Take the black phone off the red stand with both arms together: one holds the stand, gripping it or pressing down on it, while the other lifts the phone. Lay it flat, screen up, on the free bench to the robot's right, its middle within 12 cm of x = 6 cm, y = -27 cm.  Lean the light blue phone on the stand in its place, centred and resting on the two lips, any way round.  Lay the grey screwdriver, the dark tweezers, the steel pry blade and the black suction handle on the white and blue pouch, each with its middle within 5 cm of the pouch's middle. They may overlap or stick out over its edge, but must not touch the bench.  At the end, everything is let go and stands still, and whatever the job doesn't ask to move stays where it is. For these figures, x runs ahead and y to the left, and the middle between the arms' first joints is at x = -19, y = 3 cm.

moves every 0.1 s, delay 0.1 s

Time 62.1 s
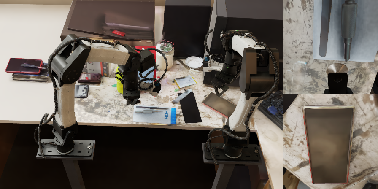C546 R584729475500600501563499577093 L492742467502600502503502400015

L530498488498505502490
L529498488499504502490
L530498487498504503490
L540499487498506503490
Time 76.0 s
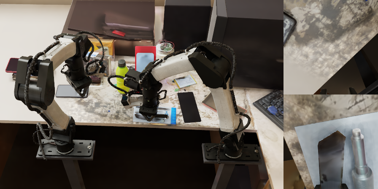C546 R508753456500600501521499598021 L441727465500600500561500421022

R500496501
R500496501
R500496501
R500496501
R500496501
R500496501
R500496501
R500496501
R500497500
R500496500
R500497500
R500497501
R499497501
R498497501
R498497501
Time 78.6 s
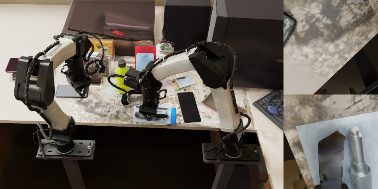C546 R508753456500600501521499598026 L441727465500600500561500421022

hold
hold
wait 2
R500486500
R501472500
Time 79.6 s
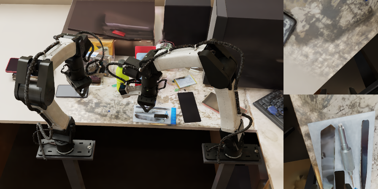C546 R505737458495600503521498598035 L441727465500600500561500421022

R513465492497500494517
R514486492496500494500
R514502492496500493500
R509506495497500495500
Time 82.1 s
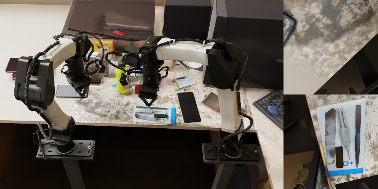C546 R508725456500600501521499598059 L441727465500600500561500421022

hold
hold
hold
hold
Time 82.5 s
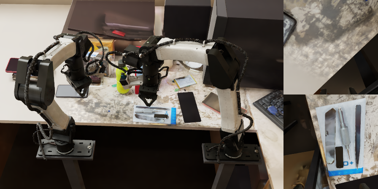C546 R508725456500600501521499598059 L441727465500600500561500421022

hold
hold
hold
hold
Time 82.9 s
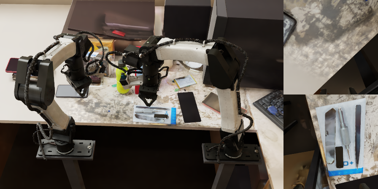C546 R508725456500600501521499598059 L441727465500600500561500421022

done
